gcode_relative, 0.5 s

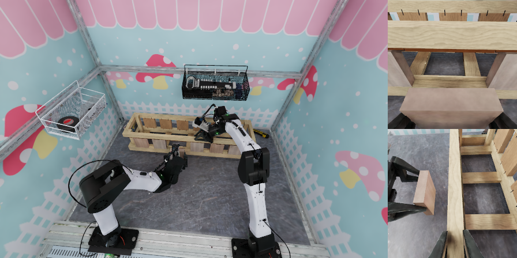R 458 -23 179, 0 82 -58, 100 -1 -1, 19. L 386 77 113, 95 2 -30, 2 -100 1, 77. Camera -105 -41 824, 70 4 -72, 7 -100 1

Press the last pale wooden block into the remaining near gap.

T1 G91 G1 X0.0 Y0.0 Z0.0 A0.0 B0.0 C0.0 S0.0
T2 G91 G1 X10.4 Y3.3 Z-9.6 A2.6 B-3.9 C-1.4 S36.0
